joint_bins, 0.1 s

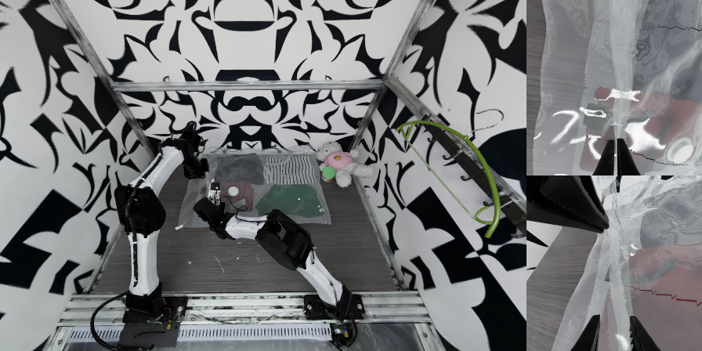R joints 60 132 90 14 29 41, 390 178 80, 81 40 -43, 23 -88 -41, 25. L joints -10 131 125 -69 4 -24, 496 210 116, 24 -10 -97, 23 -96 15, 2. Camera -54 -57 801, 63 -1 -78, -1 -100 0

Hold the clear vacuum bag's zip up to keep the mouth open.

128 128 128 129 128 127 0 128 127 125 130 128 128 0
